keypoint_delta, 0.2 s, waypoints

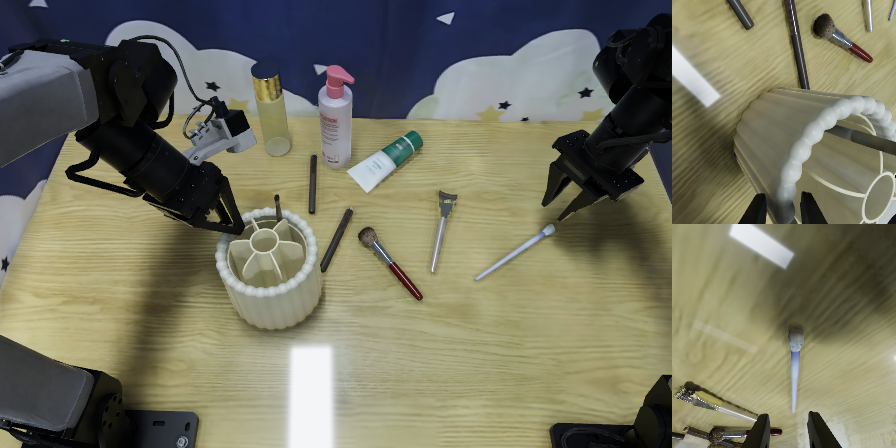R 304 544 371, -26 96 -13, 54 3 -84, 26. L -138 499 316, 53 84 -10, 69 -50 -52, 24. Camera 616, -1 85 53, 100 1 0

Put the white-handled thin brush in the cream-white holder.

R500500494497500496502498488 L500500500497502502503498498
